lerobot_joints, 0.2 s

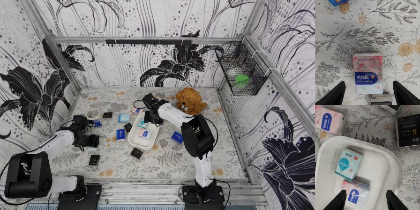R joints 35 114 90 -46 4 38, 378 -48 99, 32 15 -94, -3 -99 -17, 63. L joints 2 76 39 -39 2 3, 249 309 55, 26 0 -97, -3 -100 0, 75. Camera -142 -84 888, 63 1 -77, 1 -100 0
{"right_j1.pos": 35.2, "right_j2.pos": 114.2, "right_j3.pos": 89.8, "right_j4.pos": -45.8, "right_j5.pos": 3.5, "right_j6.pos": 37.9, "right_grip.pos": 70, "left_j1.pos": 1.6, "left_j2.pos": 76.1, "left_j3.pos": 39.5, "left_j4.pos": -38.9, "left_j5.pos": 1.9, "left_j6.pos": 3.3, "left_grip.pos": 83}

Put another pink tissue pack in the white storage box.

{"right_j1.pos": 32.7, "right_j2.pos": 105.5, "right_j3.pos": 83.2, "right_j4.pos": -47.6, "right_j5.pos": 1.5, "right_j6.pos": 20.3, "right_grip.pos": 71, "left_j1.pos": 1.5, "left_j2.pos": 76.8, "left_j3.pos": 40.5, "left_j4.pos": -38.7, "left_j5.pos": 2.0, "left_j6.pos": 3.6, "left_grip.pos": 83}
